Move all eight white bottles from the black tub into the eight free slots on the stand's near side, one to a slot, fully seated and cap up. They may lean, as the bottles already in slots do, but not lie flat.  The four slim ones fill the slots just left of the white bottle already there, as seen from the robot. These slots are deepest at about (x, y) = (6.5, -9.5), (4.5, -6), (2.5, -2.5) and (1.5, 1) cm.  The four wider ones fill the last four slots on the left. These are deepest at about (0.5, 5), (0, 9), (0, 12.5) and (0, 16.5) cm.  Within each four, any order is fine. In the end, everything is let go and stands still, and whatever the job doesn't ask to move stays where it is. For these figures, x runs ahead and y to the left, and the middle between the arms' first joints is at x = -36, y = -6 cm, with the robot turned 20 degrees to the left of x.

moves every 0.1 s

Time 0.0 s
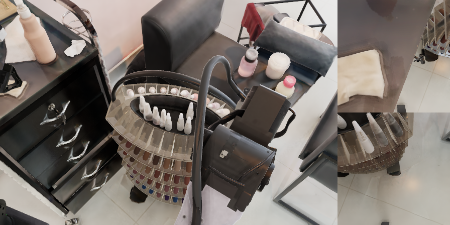C557 R530632314516587547594500467092 L401635363514589544595501468092

R489506509503499499460
R478512517507499498460
R473512518508499498460
R471510515509501498478
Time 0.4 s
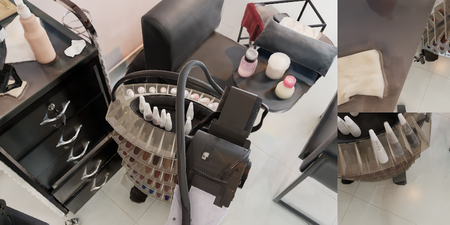C557 R523636321515584553596501472036 L401635363514589544595501468092

R472509518510503497490
R474511516508503498500
R475512516508504498500
R475512518509504497500
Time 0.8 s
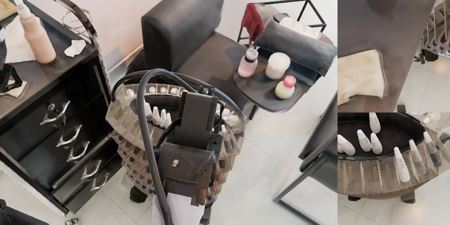C557 R512641328516578561597501474031 L401635363514589544595501468092

R477510516509504497500
R478510516509504497500
R478509516510504497500
R479509515509504497500
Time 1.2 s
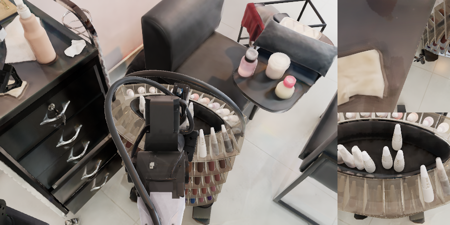C557 R502647336516571569597501476031 L401635363514589544595501468092

R488504508506505498500
R492502507506505498500
R492501509507504498500
R490504508505502498500
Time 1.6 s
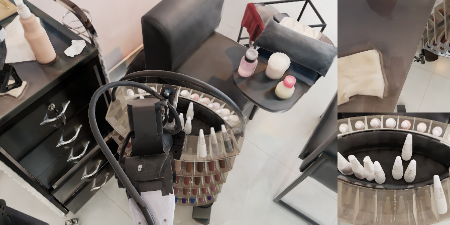C557 R498648338518567572597501475031 L401635363514589544595501468092

R492504507504502498500
R494503507503502498500
R495504506503502498500
R495503505503502498500
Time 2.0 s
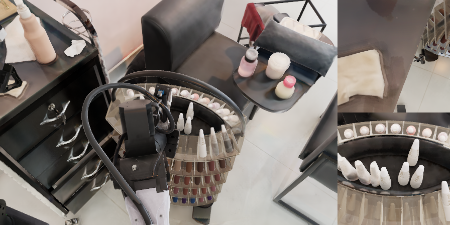C557 R495650341519564575597501474031 L401635363514589544595501468092

R495503505503502498500
R494502505503501498500
R496502504
R498501502
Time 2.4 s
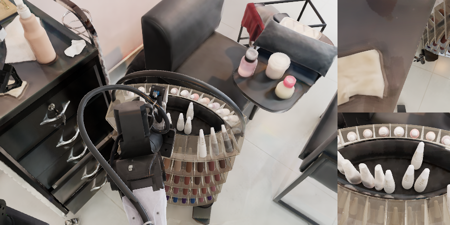C557 R494651342520562576597500475031 L401635363514589544595501468092

hold
R499499501
R499499501
hold
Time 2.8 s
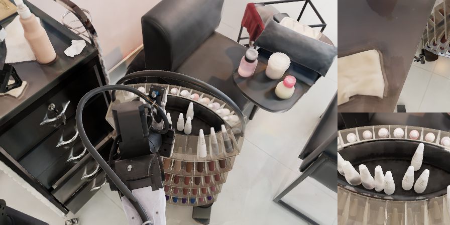C557 R494651342521561576597500474031 L401635363514589544595501468092

hold
hold
hold
R497503504501502500493
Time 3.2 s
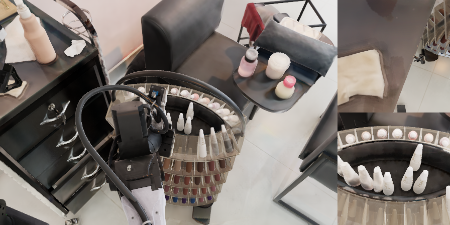C557 R493651343521561577596500473030 L401635363514589544595501468092

R495507508502503499493
R493514512503505498500
R493518514504507497500
R491523518506509496500
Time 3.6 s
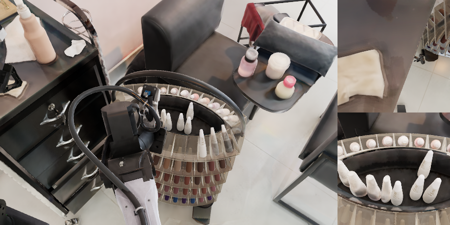C557 R489655348525556579596500470025 L401635363514589544595501468092

R490526521507511496500
R496520512504509496500
R497520512504510496500
R494517518508511496500
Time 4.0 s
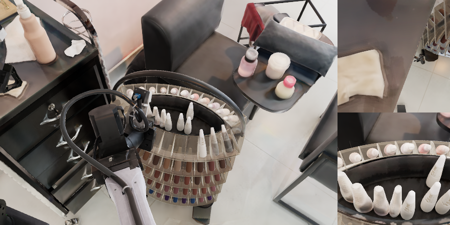C557 R485662355532549581593500463025 L401635363514589544595501468092

R492519517506510496500
R494525515504510495500
R494520516507510496500
R495516513506509496500
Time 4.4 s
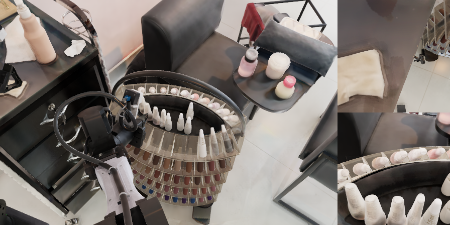C557 R480671361541542581590499456025 L401635363514589544595501468092

R497514510504508496500
R498508511505507497500
R496505512505506497500
R496502511504505498500
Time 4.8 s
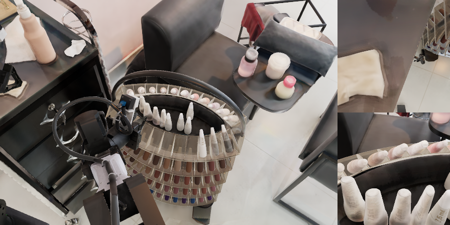C557 R479677364547538580587497451025 L401635363514589544595501468092

R495497512505504499500
R495494512506503500500
R495494512505503500500
R495496511504503499500
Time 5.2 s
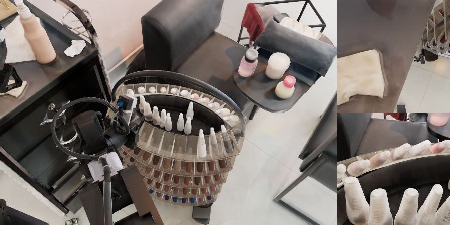C557 R478679366549535580585497448025 L401635363514589544595501468092

R495496512505503500500
R495495511504502500500
R497494508503502500500
R497491507503501500500
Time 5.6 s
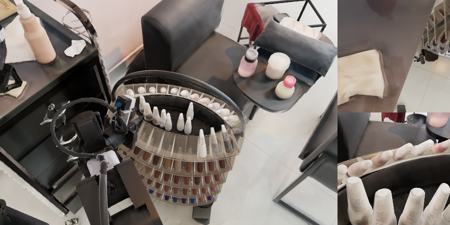C557 R477681367551533579585497447025 L401635363514589544595501468092

R497490507503501501500
R497491507
R497492507
R498495504
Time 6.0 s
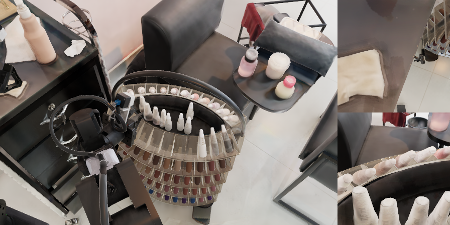C557 R477678368551532580584499446025 L401635363514589544595501468092

R499498502
hold
hold
hold
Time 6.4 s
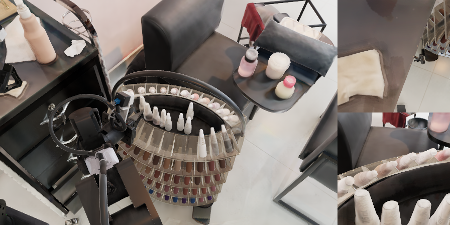C557 R476678369551531580584499446025 L401635363514589544595501468092

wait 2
R503501504504501497500
R505501508507501495500
R509505508507502491500
R514512505503503487500
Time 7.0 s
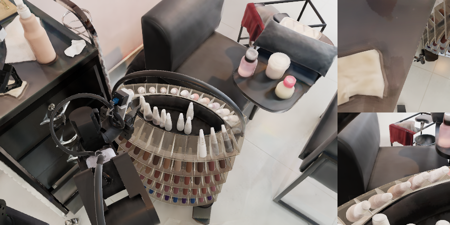C557 R475675373552519583583510446025 L401635363514589544595501468092

R517516504500503486500
R518517503498503486500
R519515503497503488500
R517514500495502490500
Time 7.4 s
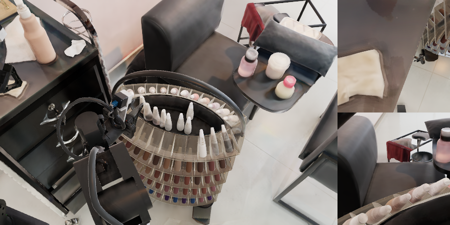C557 R477678376555510583583506444025 L401635363514589544595501468092

R515512500495502491500
R514508502497502493500
R515509503498502493500
R515508505498501494500
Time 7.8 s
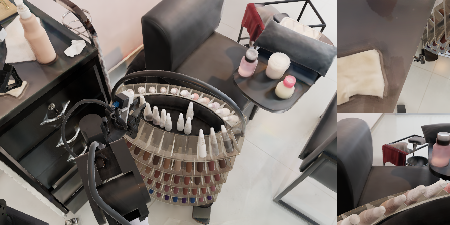C557 R478679377556507582582503443025 L401635363514589544595501468092

R513506504498501495500
R510503503498501496500
R507501503499500497500
R507500503
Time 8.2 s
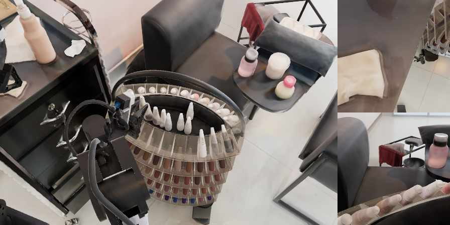C557 R480681377557507582582501443025 L401635363514589544595501468092

R507500502
R507500502
R505500502
R502501502
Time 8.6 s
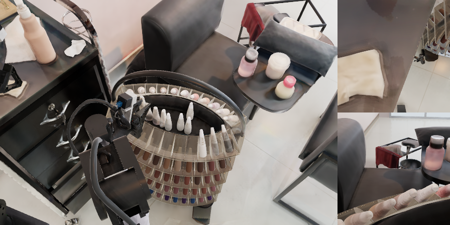C557 R482680378558506581581499442025 L401635363514589544595501468092

hold
R502503504
R504505506501499499500
R505506508
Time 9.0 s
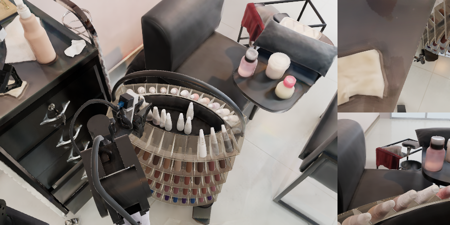C557 R483682379558505581581499442025 L401635363514589544595501468092

R503507507
R501505507
R500503505
R501504505
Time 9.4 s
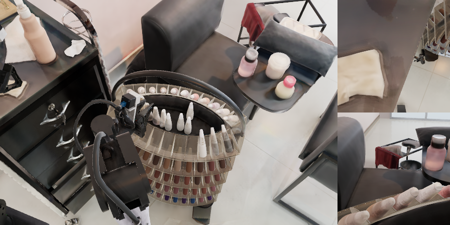C557 R484684380558505581582498442025 L401635363514589544595501468092

R501505504
R501504503
R500502502
R499499502
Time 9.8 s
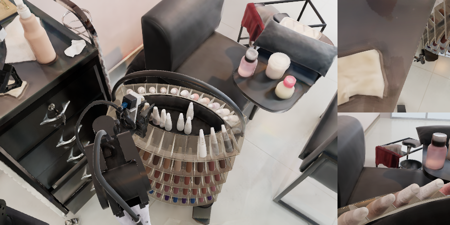C557 R484686381558505582582498442025 L401635363514589544595501468092

R499499502
R499499502
hold
hold
hold
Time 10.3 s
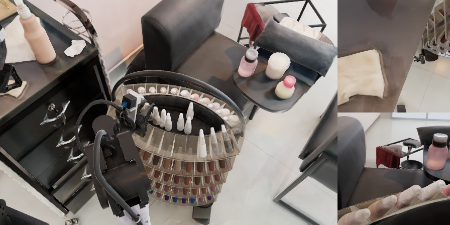C557 R484685381558505582582498442025 L401635363514589544595501468092

R500499500501501500495
R500500500501501500495
R500500499500501500492
R500500499500500500492
